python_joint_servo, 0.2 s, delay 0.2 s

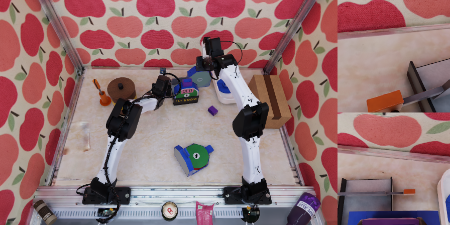R joints 18 132 136 -49 4 10, 583 -127 224, 68 15 -72, 14 -99 -7, 45. L joints -26 137 93 12 -17 -11, 587 66 58, 86 -11 -50, -12 -99 1, 0. Camera -141 50 963, 51 -1 -86, 0 -100 1
right.servo_j([0.315, 2.303, 2.366, -0.851, 0.067, 0.169])
right.gripper.move(0.045)
left.servo_j([-0.460, 2.385, 1.627, 0.205, -0.297, -0.190])
left.gripper.move(0.000)

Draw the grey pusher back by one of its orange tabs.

right.servo_j([0.365, 2.292, 2.322, -0.720, 0.032, 0.275])
right.gripper.move(0.000)
left.servo_j([-0.460, 2.381, 1.625, 0.204, -0.313, -0.193])
